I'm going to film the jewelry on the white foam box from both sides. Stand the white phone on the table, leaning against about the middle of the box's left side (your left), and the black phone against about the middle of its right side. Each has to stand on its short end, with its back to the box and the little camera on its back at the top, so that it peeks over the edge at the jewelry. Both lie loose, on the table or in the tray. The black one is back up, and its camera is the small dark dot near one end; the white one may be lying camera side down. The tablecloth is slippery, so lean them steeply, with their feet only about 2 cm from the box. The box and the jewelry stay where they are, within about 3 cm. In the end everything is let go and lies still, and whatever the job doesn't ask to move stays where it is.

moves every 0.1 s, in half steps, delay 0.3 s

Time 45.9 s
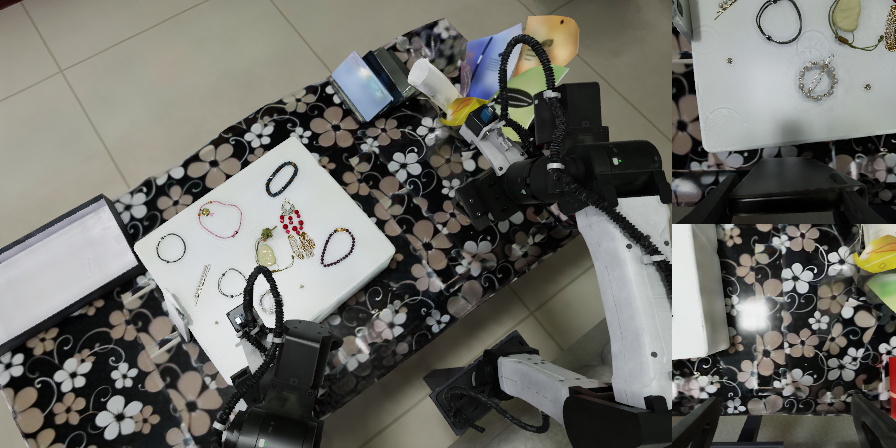C570 R557654316477591534583500556094 L480670256478588542585496552065

L589422576515552498490
L582432581517548496490
L574442579517544496490
L566448576518542494490
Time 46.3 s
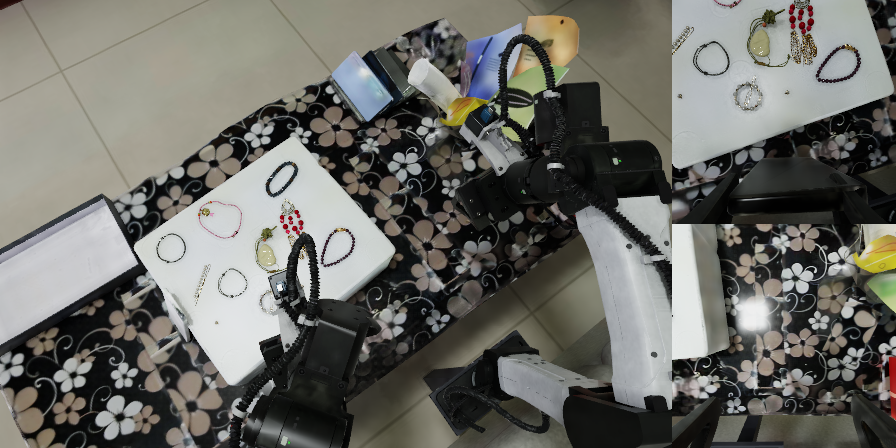C570 R557654316477591534583500556094 L493658265491586550595492531065

L551456558518532494490
L550456564520530494490
L551454577523530493490
L557448599527532491490
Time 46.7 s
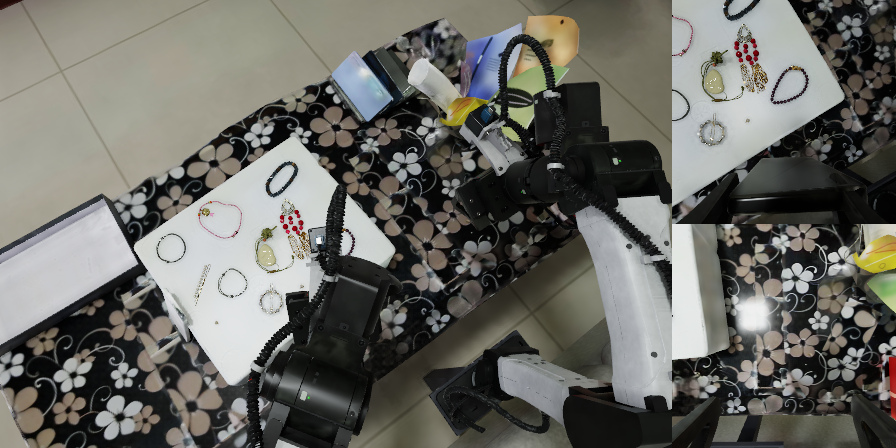C570 R557654316477591534583500556094 L502652276501585553599491511065

L547454581525526490490
L542456585528526489490
L541454594529528487490
L547450614534532486490
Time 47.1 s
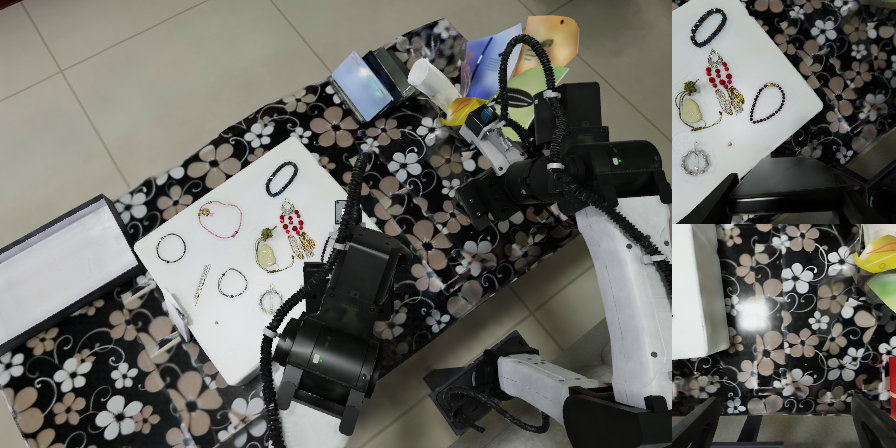C570 R557654316477591534583500556094 L508650284509584553600491497065

L541452594532524487490
L540458591532528487490
L543458595534532486490
L542458606536536484490
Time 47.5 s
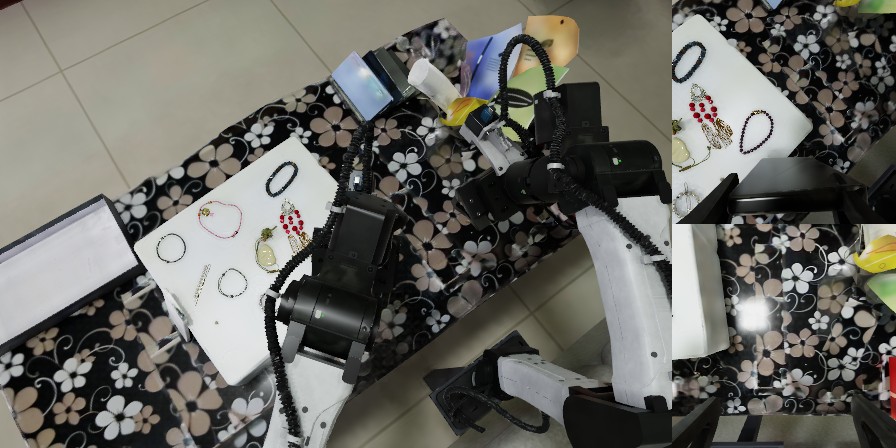C570 R557654316477591534583500556094 L511650294516582555599490486065

L540470614536540487490
L538478613538544488490
L537476596536540487490
L531484590535542489490
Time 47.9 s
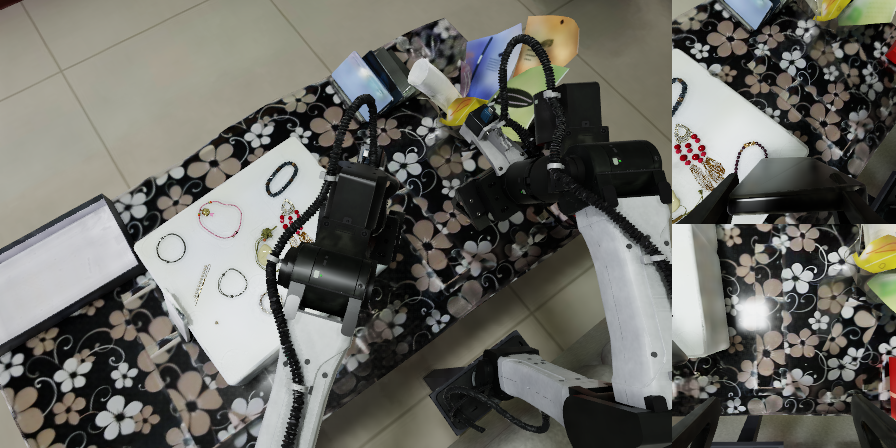C570 R557654316477591534583500556094 L514652305525579556596489473065

L528488588537546490490
L525498581534542491490
L514520577530542493490
L507544572528544496490
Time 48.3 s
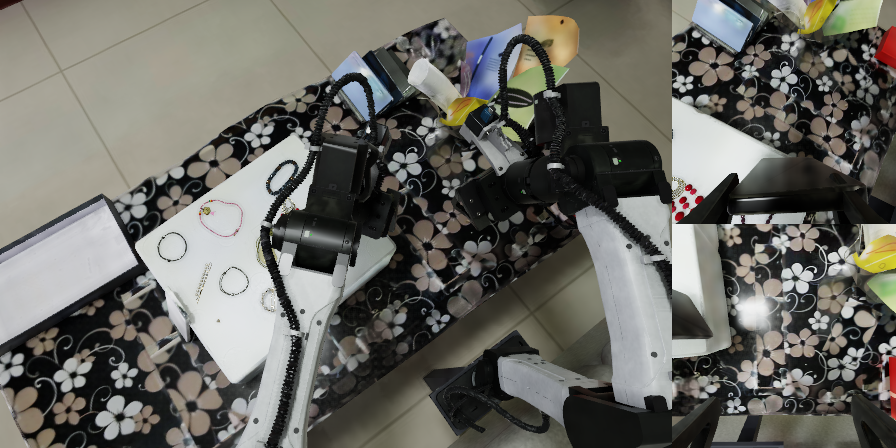C570 R557654316477591534583500556094 L516655316536575555589489456065

L502558569524542499490
L493576561519536500490
L488590549512530503490
L486600538505524503490
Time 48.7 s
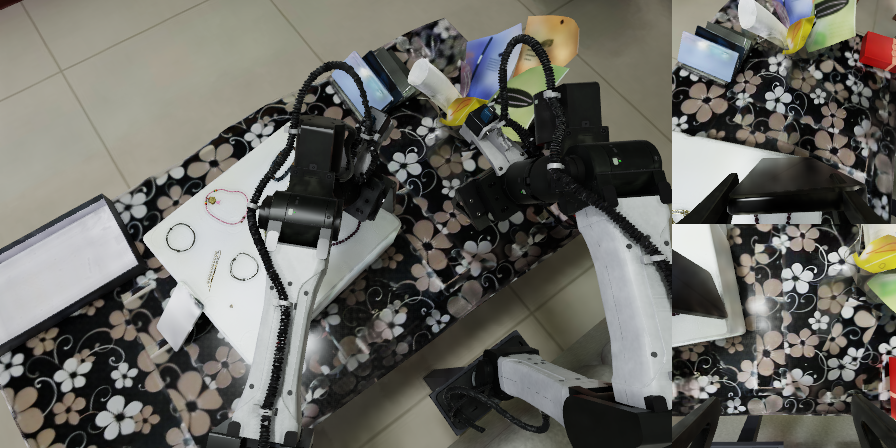C570 R557654316477591534583500556094 L516656324549568555579492439065

L483608534500520507490
L481614531496514507490
L480618525492508509490
L478622520488504509490
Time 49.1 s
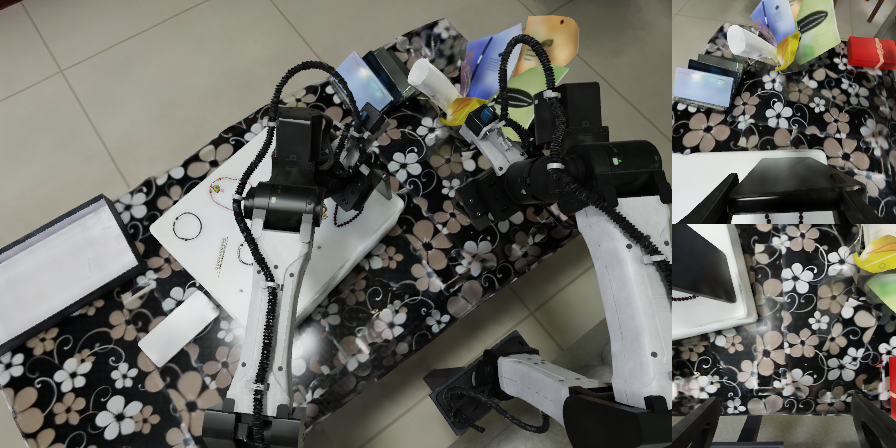C570 R557654316477591534583500556094 L515656329559560554568498427065

L477626519486502510490
L477632519485502512490
L474636519486500515490
L474640519486500515490
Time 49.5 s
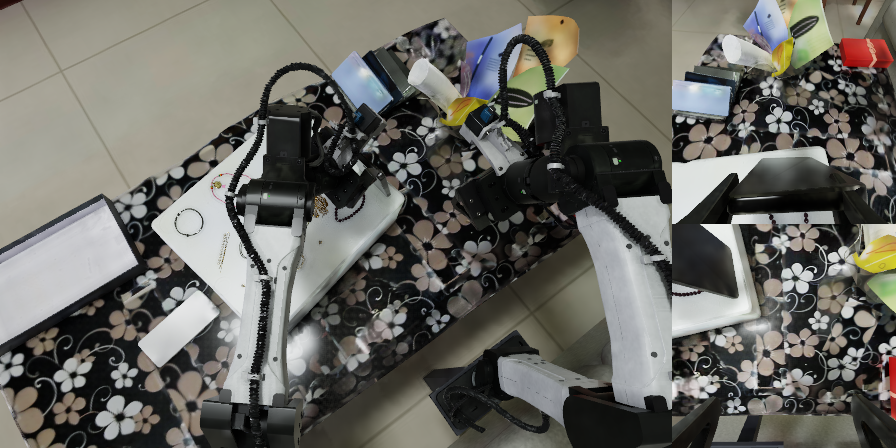C570 R557654316477591534583500556094 L514657330564557552563500423065

L474640519483498516490
L475640517482496517490
L477638519481494519490
L477640519481494519490
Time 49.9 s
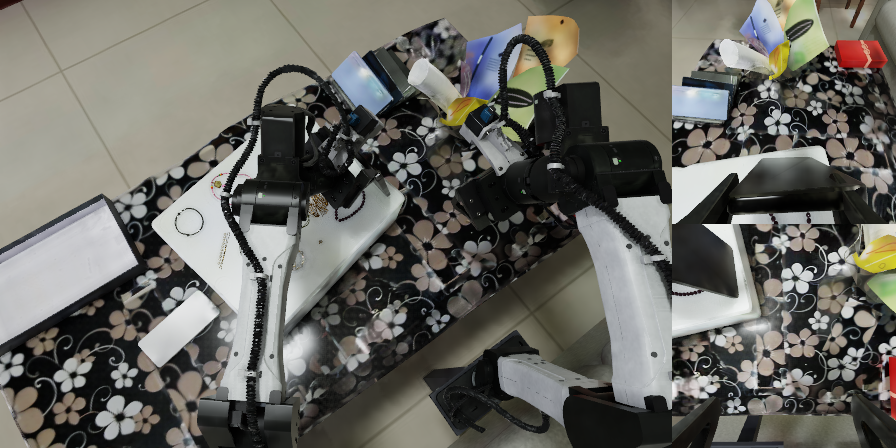C570 R557654316477591534583500556094 L514657331566555551561500420065

L477640519481494519490
L477638519481492519490
L477638519481492519490
L477640519481492519490
L477638519481492519490
L477640519481492519490
L477640519481492519490
L477640519481492519490
L477640519481492519490
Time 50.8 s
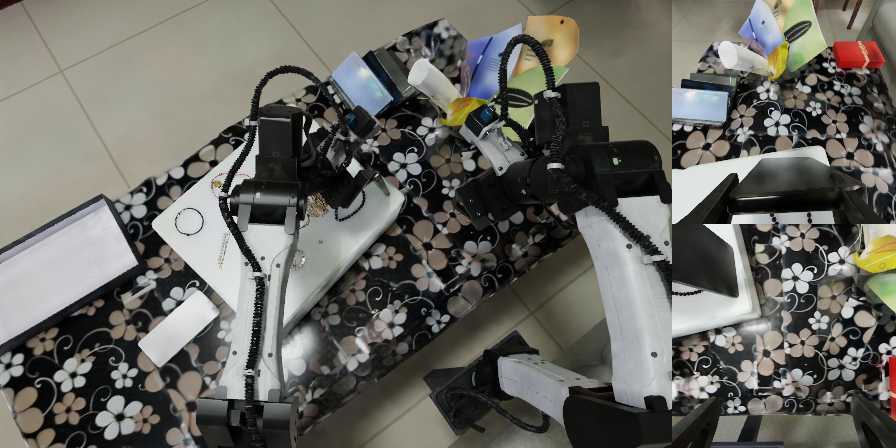C570 R557654316477591534583500556094 L514657331567554550560500420065

L477638519481492519490
L478638517481492519490
L478640517480492521490
L477640519480492521490
L478640517480492521490
L478638517480492521490
L478638517480492521490
L482610514485494517490
L486578510488496511490
L489566510491496511490
L494536506494498506490
L498508503498498503490
L499494502500500500490
L499472497504500500490
L499452494510500499490
L496426488517498499490
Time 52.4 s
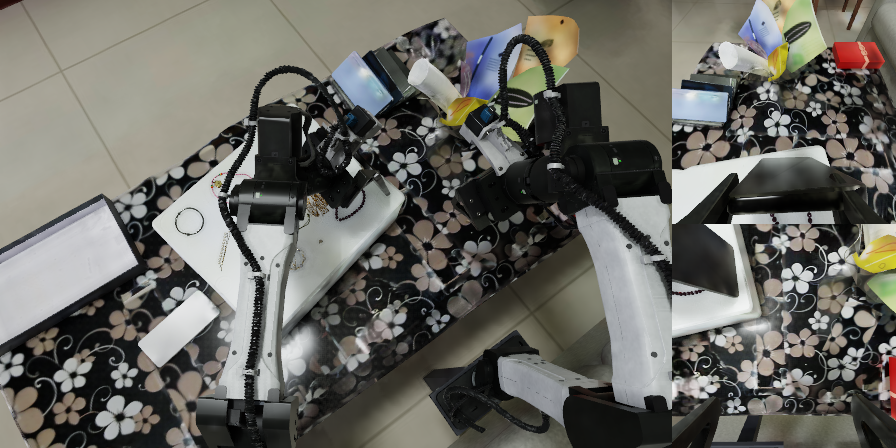C570 R557654316477591534583500556094 L514657331567554551560500420065

L494398480523496498490
L490384475525496497490
R493512515493508503500 L481360467528490494490
R488524528490514505500 L474346463530486490490
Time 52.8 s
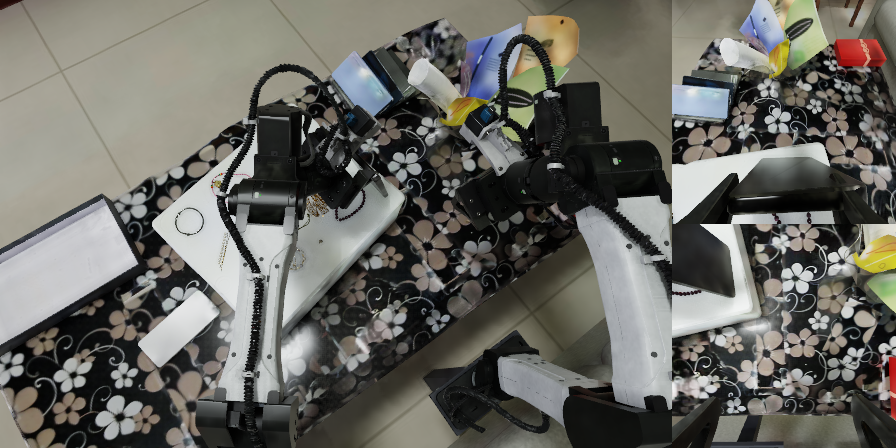C570 R557654316477591534583500556094 L513657330566556551561500421065

R486530534488518509500 L471352463530484490490
R480528537485524512500 L460358466526478488490
R472520541486530515500 L449370468523470486490
R471510539492524514500 L458390476520474487490
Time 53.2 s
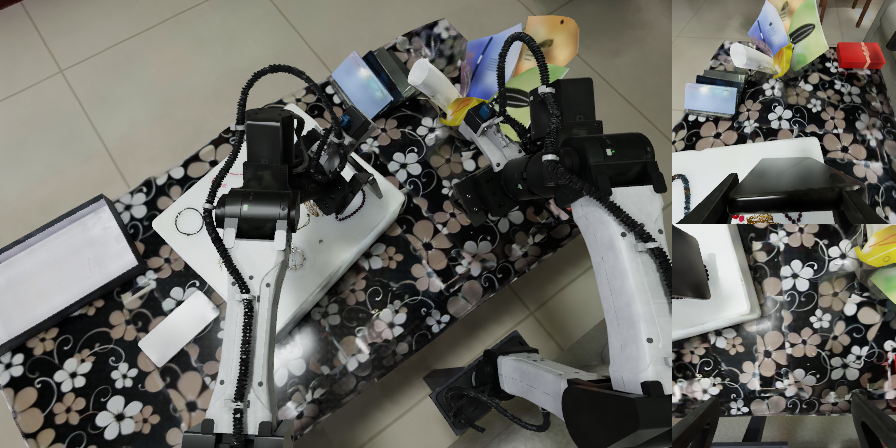C570 R557657318477593530585504552094 L509648325562556555565502424065

R462510542488528516500 L452402479517470484490
R455512545484530518500 L449410480515466483490
R445516555479534522500 L442422476511462483490
R439524556475536525500 L436422474512458481490
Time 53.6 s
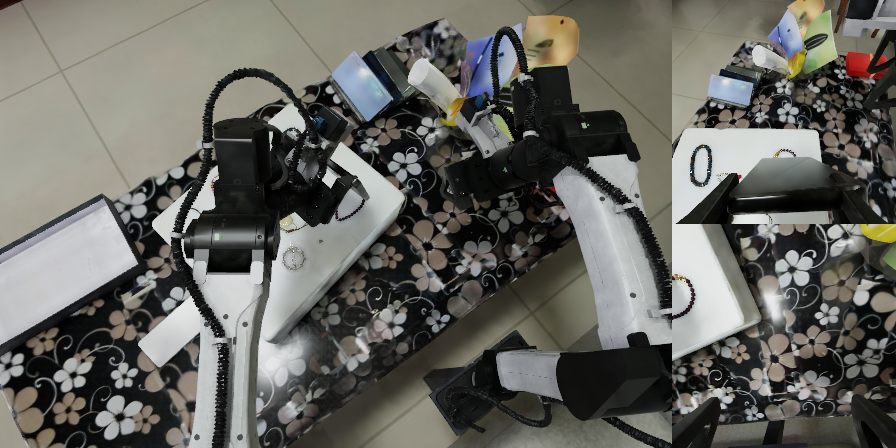C570 R555662323477595524591512539094 L502640319556555562574501433065

R435528552473538525500 L438422478515458483490
R433530548471540527500 L443426481515460483490
R434534539471540527500 L464424494520472487490
R437538534471542527500 L483424504525484490490
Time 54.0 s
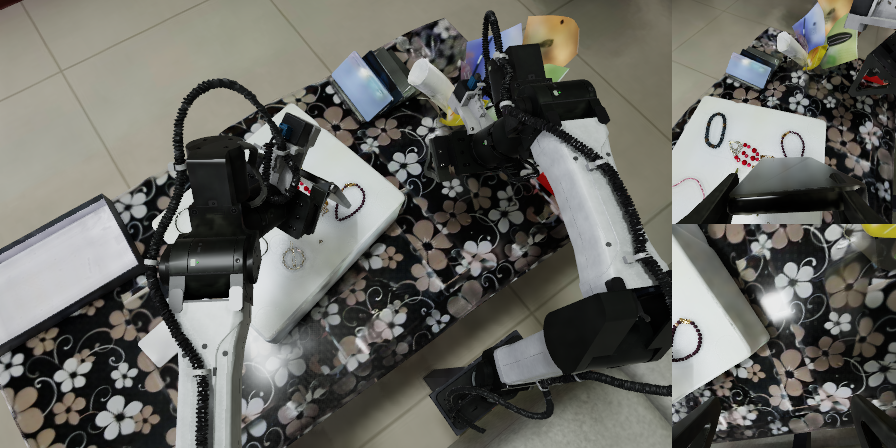C570 R549665332474595518595522521094 L492640314546558567585492448065

R439540530473542528500 L497424508528492494490
R440538533475542529500 L502424508528496494490
R439538538475542529500 L503422507529498495490
R439536542476540527500 L503422507529498495490
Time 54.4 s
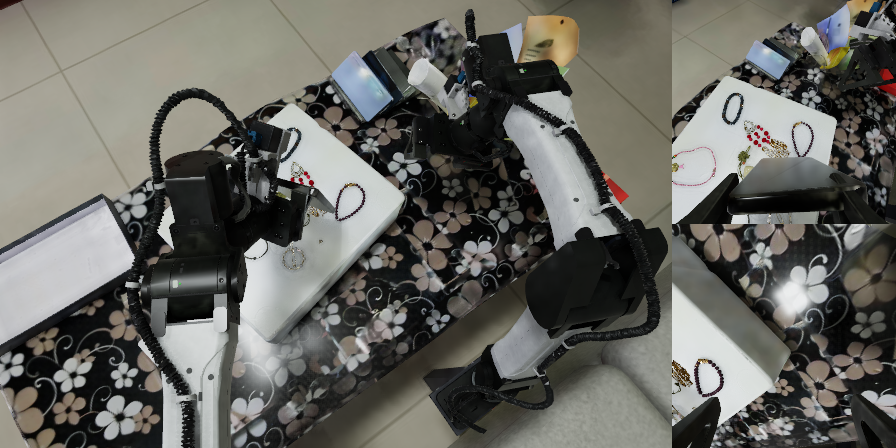C570 R542672338469594510595532497094 L486640311538560570591487461065

R434540546474540526500 L505422508529498495490
R430542548473538528500 L505422508529500495490
R425546552471536527500 L505422508531500496490
R425550550473532525500 L505422508531500496490
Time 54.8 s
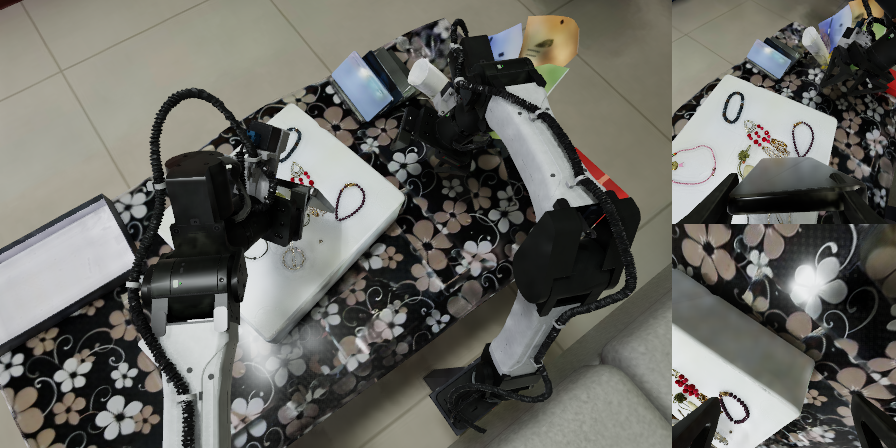C570 R537679343461592505588539471094 L486640311538560570591487462065

R429544543476526523500 L503422507531500496490
R435540528480518521500 L504422505528500496490
R441534520485514517500 L504424505528500496490
R448530515488510516500 L504422505528500496490
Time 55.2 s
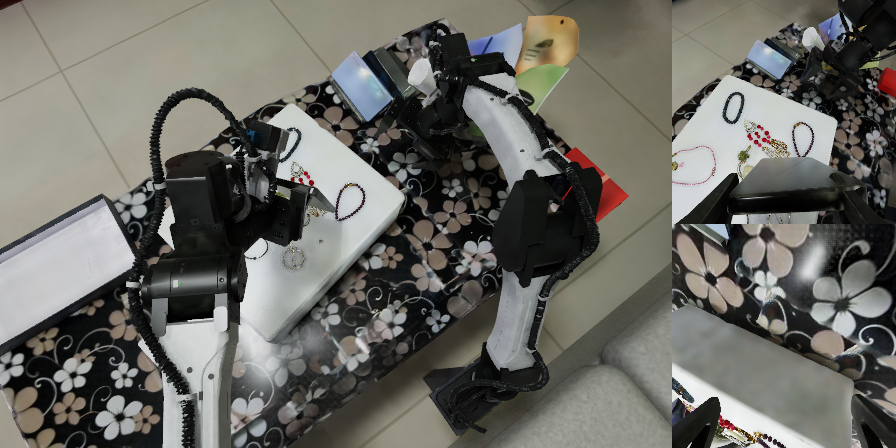C570 R529688352453589501577541451094 L486640312538560571592487462065

R450526512492506514500 L504422505528500496490
R456524510493504512500 L504422505528500496490
R462520505495502511500 L504422505528500496490
R463520498496500510500 L504422505528500496490
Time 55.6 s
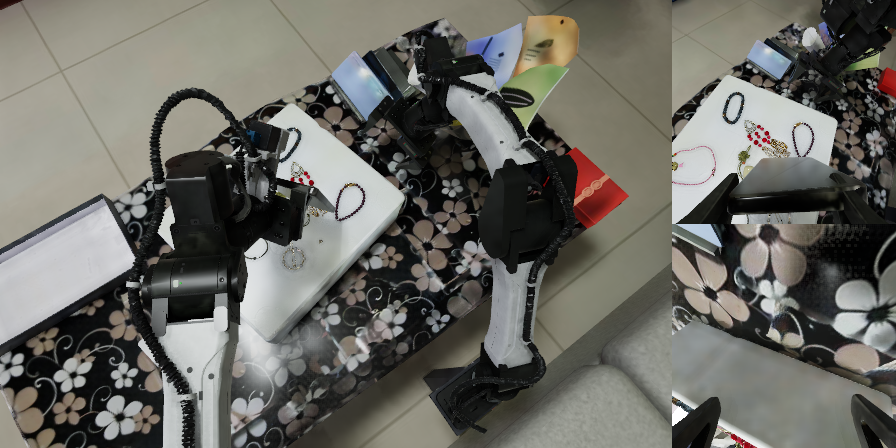C570 R523693355449586498570540441094 L486640312538560571592487462065

R466520493496498510500 L504426505528500496490
R467526489495498509500 L505436508525500497490
R468532483493498507500 L504458509518500497490
R472534480491498506500 L503482514511502497490
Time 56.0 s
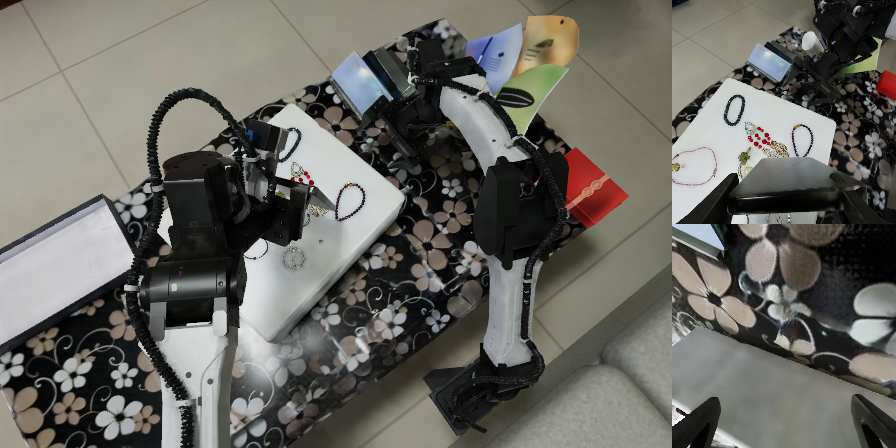C570 R521695357447585499568541439094 L486637311538558572592487462065

R477530481491498506500 L503494514508502498490
R479522485491496506500 L503494514508502498490
R482522484492496505500 L503494514508502498490
R483522482492496505500 L503494514508502498490
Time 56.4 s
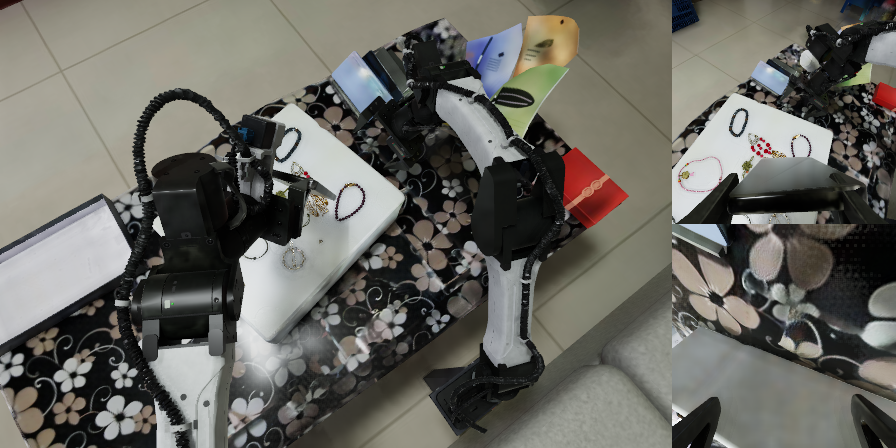C570 R519696357446584500567542439094 L486631311538553576592490462065

R483522482492496505500 L503494514508502498490
R483522482492496505500 L503496514508502498490
R483522482492496505500 L504494512507502497490
R483522482492496505500 L504494509
R484522483492496505500 L503494507
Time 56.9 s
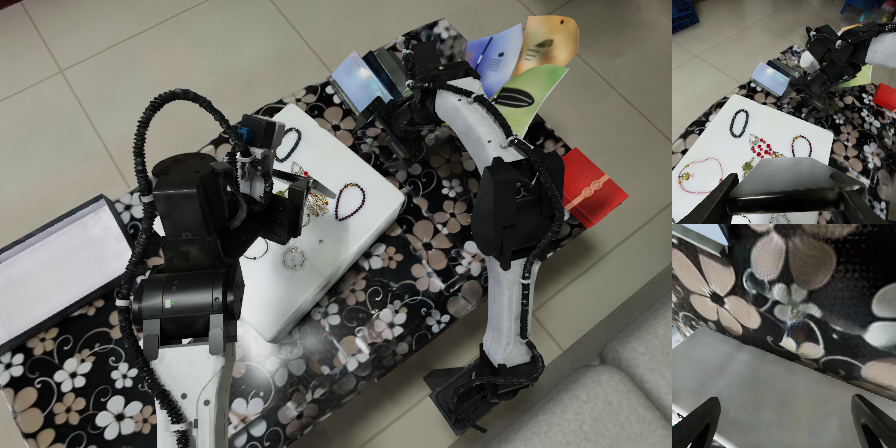C570 R519696357446584500567542439094 L486631311538552577592490462065

R489518488493498503500 L503496507
R494510494 L503496507
R498504499 L501498506
L502500504
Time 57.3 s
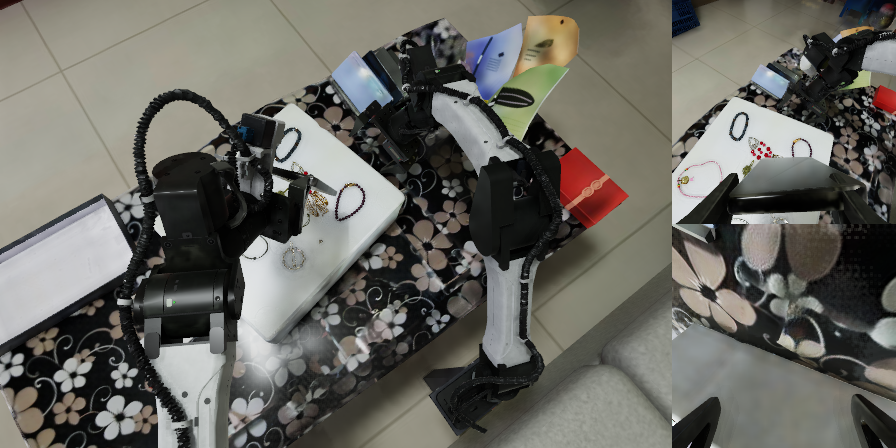C570 R517698355445583497567542439094 L486631312538551577592490462065

L501500503
hold
hold
hold
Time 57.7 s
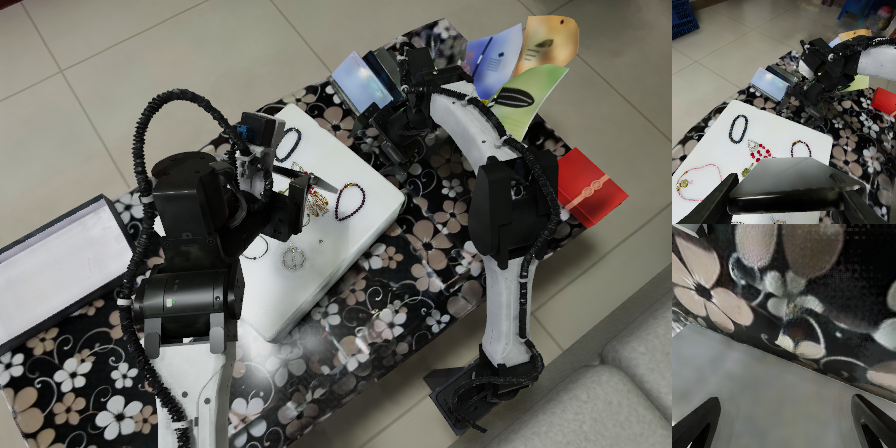C570 R516699355444583496567542438094 L486630312539550578591490461065

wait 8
R494498491
R489498484
R483494471
R475482464
R479466454509504501500
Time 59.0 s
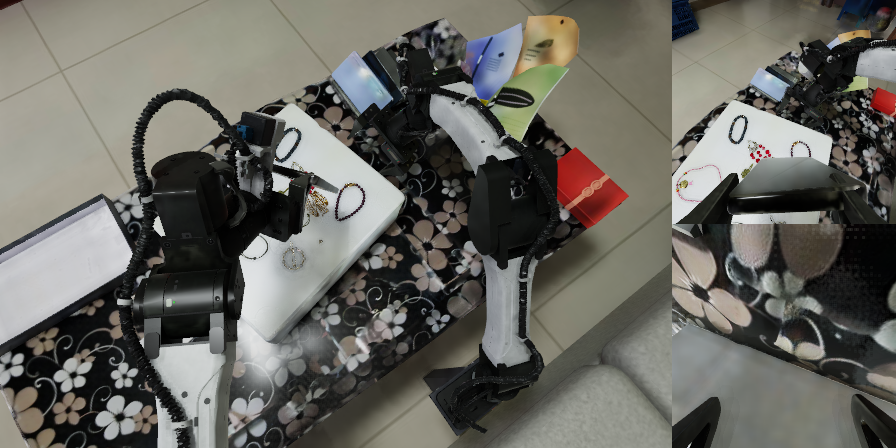C570 R516700355444583495566541438094 L486630312539549578591490461065

R483446452515508502500
R487446445517512503500
R487450445517514503500
R490456470518510502500
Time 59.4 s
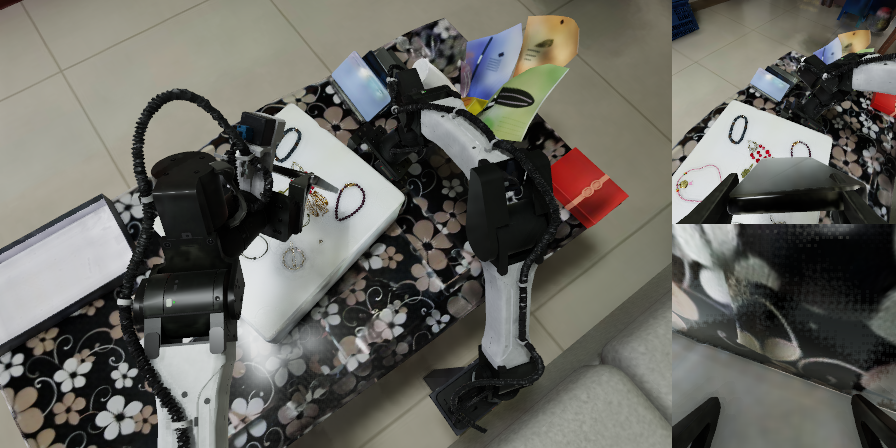C570 R514705346445583491567537435094 L486630312539549578591490461065

R490458478516510501500
R491462480517510499500
R495464481514510500500
R494464480513508498500
